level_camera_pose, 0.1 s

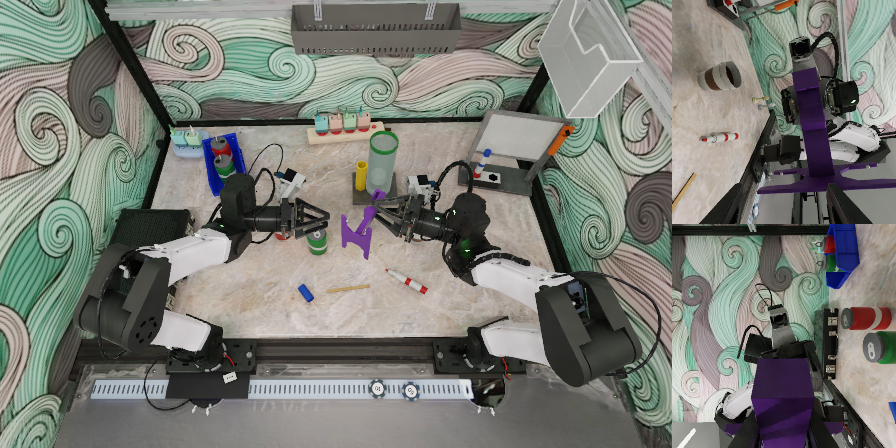R 76 650 419, -94 0 34, 0 100 0, 28. L -42 672 404, 99 11 3, 11 -96 -25, 56. Camera 876, -2 86 51, 100 2 0
R519663355406500534500600500028 L490668351599511503511404475056

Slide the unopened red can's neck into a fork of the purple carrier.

R519663355406500534500600500000 L481675350598520507521411459057
